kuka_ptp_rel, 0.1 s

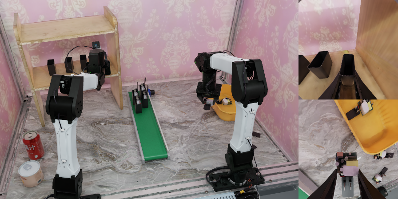R joints 4 97 81 -64 10 33, 345 -311 126, 16 -16 -97, -50 -86 6, 49. L joints -19 109 82 15 -16 -3, 562 160 257, 98 -5 -20, -5 -100 -1, 28. Camera -587 152 852, 80 -16 -58, -20 -98 0

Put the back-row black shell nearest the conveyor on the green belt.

R: PTP_REL {A1 1.36, A2 -0.40, A3 0.12, A4 -0.68, A5 -1.09, A6 -2.45}
R: GRIP(42.7)
L: PTP_REL {A1 -0.70, A2 -2.81, A3 -3.14, A4 0.33, A5 -0.69, A6 -0.16}
L: GRIP(21.9)
